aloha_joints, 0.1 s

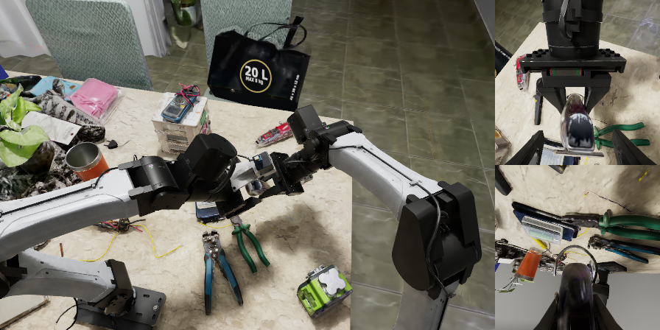R joints 36 112 94 -54 -41 94, 286 34 158, -20 66 -72, -81 -52 -25, 32. L joints -48 69 57 -31 -4 17, 248 54 220, 55 -50 -67, -81 -53 -26, 69. Camera -104 -17 778, 59 13 -80, 21 -98 0
[-0.838, 1.198, 1.003, -0.547, -0.069, 0.298, 0.73, 0.625, 1.963, 1.647, -0.951, -0.715, 1.638, 0.34]

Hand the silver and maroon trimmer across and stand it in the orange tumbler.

[-0.836, 1.214, 1.002, -0.540, -0.071, 0.297, 0.69, 0.625, 1.963, 1.647, -0.951, -0.715, 1.638, 0.00]
